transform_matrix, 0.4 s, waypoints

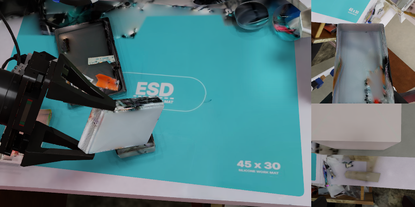R 276 -355 316, 46 2 -89, 0 -100 -2, 92. L 241 136 173, -14 -89 -43, 56 -43 71, 64. Camera -2 -6 703, 45 12 -88, 6 -99 -11
right matrix: 0.887 -0.001 0.462 0.276 -0.012 -1.000 0.020 -0.355 0.462 -0.024 -0.886 0.316; gripper: 0.092
left matrix: 0.817 0.559 -0.144 0.241 0.137 -0.430 -0.892 0.136 -0.561 0.709 -0.428 0.173; gripper: 0.064

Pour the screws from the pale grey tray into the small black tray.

right matrix: 0.886 -0.001 0.463 0.276 -0.011 -1.000 0.020 -0.355 0.463 -0.023 -0.886 0.316
left matrix: 0.918 0.391 0.060 0.231 0.317 -0.638 -0.701 0.115 -0.236 0.663 -0.710 0.169; gripper: 0.053
